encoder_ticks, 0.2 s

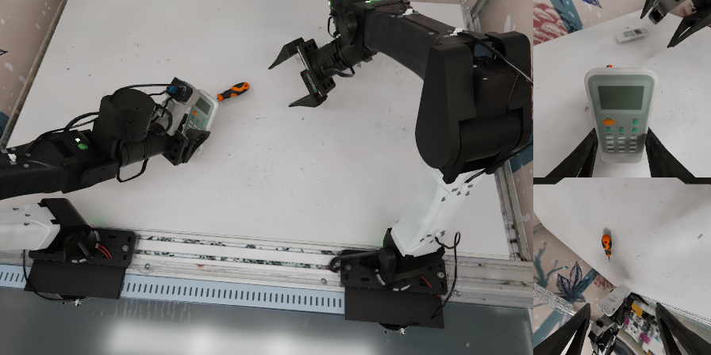R joints 18 108 79 -45 -45 64, 340 -67 121, -4 74 -67, -65 -54 -54, 81. L joints -41 62 20 5 -3 -2, 241 106 95, 64 -49 -59, -61 -79 -1, 55. Camera -112 -70 700, 39 3 -92, 8 -100 0
2258,3279,2948,1536,1534,2777,81,1581,2749,2277,2106,2016,2023,55

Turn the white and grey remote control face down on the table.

2279,3310,3009,1402,1436,2830,80,1601,2769,2286,2233,2109,2153,40
